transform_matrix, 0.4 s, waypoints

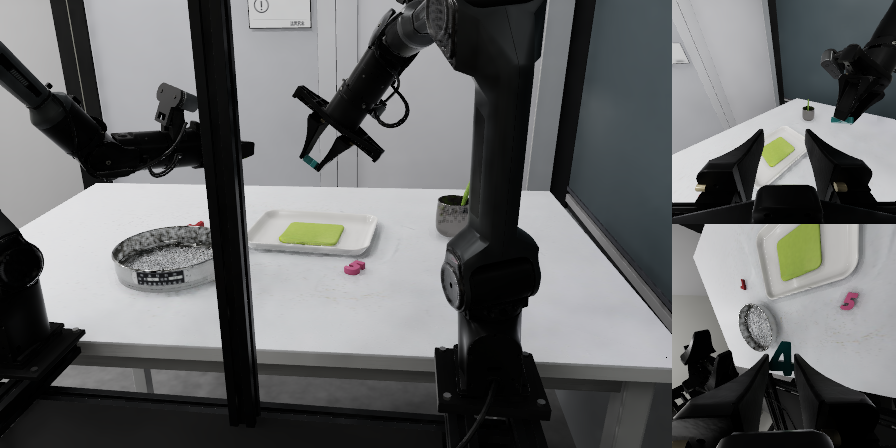R 270 -58 220, 11 56 -82, -21 -80 -57, 27. L 295 78 234, 74 -67 -8, -67 -74 -9, 54. Camera -580 -208 442, 92 13 -36, 13 -99 -1
right matrix: 0.972 -0.206 0.111 0.270 -0.232 -0.795 0.560 -0.058 -0.027 -0.570 -0.821 0.220; gripper: 0.027
left matrix: 0.004 -0.670 0.742 0.295 -0.123 -0.737 -0.665 0.078 0.992 -0.088 -0.085 0.234; gripper: 0.054

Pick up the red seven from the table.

right matrix: 0.958 -0.175 0.228 0.356 -0.230 -0.943 0.242 -0.062 0.173 -0.284 -0.943 0.155; gripper: 0.000
left matrix: 0.239 -0.423 0.874 0.367 -0.448 -0.847 -0.287 0.150 0.861 -0.323 -0.392 0.178; gripper: 0.051
